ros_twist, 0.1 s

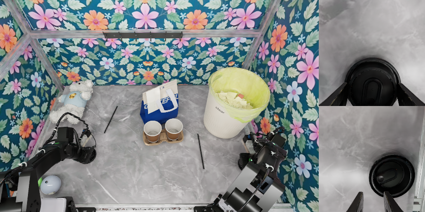R 199 -459 68, 25 2 -97, 1 -100 -2, 31. L 275 305 25, 37 -13 -92, -33 -94 0, 71. Camera -113 -57 895, 62 -1 -78, -1 -100 0

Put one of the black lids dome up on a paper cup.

right_twist: {linear: {x: 0.000, y: 0.000, z: 0.000}, angular: {x: 0.00, y: 0.00, z: 0.00}}
right_gripper: {position: 0.030}
left_twist: {linear: {x: 0.000, y: 0.000, z: 0.000}, angular: {x: 0.00, y: 0.00, z: 0.00}}
left_gripper: {position: 0.067}
